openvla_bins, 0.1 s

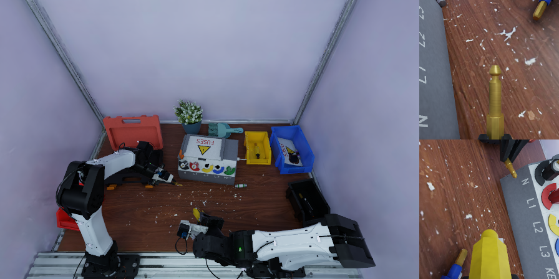R -30 286 722, -44 -23 87, 32 -94 -9, 26. L -165 189 883, 79 50 37, -38 86 -34, 10. Camera 877, -1 -64 -77

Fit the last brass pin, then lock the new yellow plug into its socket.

130 127 127 123 127 133 41 136 136 125 129 137 127 0
